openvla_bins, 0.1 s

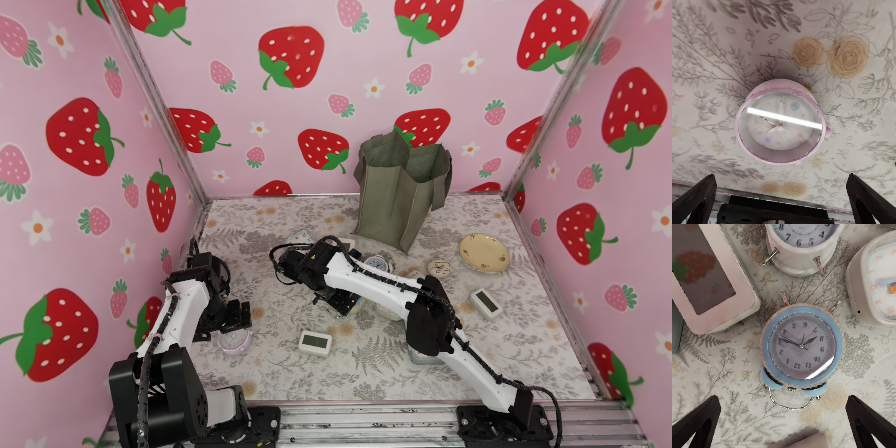R 3 188 882, 22 36 90, 76 51 -40, 95. L -273 271 822, 3 65 76, 96 -22 15, 95. Camera 886, -2 -65 -76

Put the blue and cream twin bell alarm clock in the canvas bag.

128 129 128 128 128 128 255 128 128 128 128 128 128 255
